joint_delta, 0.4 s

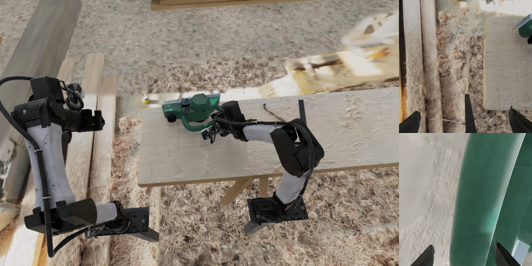R joints 26 102 52 7 -4 -95, 402 -99 65, 62 39 -68, 57 37 73, 60. L joints 12 77 98 -84 7 10, 274 353 309, 46 -1 -89, 1 -100 2, 92. Camera -152 -4 932, 50 -2 -87, -7 -100 -2

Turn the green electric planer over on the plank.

R497499503497494503499
